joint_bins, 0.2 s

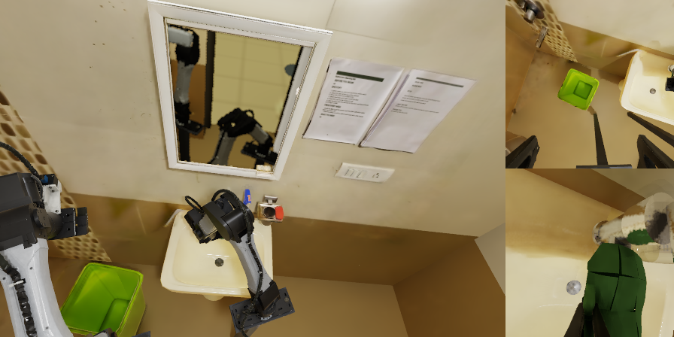R joints 23 132 58 -2 28 23, 370 -157 78, 36 -36 -86, -11 -93 34, 9. L joints 12 76 99 -83 6 12, 275 269 519, 50 0 -86, -3 -100 -2, 93. Camera -146 18 1177, 57 -32 -75, -31 -94 16

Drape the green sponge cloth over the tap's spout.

128 130 128 129 128 129 0 128 128 128 128 128 128 255
